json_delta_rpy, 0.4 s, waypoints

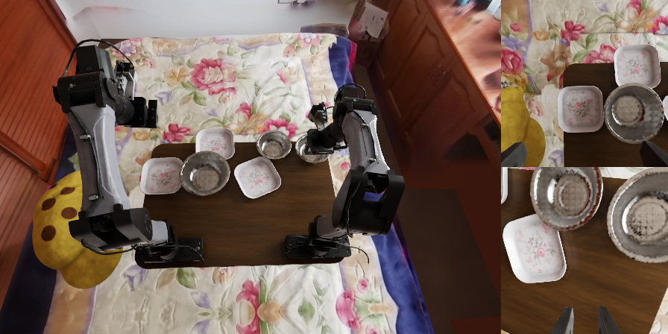R 262 -213 163, 18 31 -93, 17 -94 -28, 22. L 272 270 319, 48 -1 -88, -2 -100 0, 92. Camera -195 -5 890, 48 -2 -87, -3 -100 1

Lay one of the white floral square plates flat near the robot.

{"right": {"position": {"x": 5.2, "y": 60.1, "z": -95.6}, "rotation": {"roll": 15.9, "pitch": 4.8, "yaw": 13.5}}}
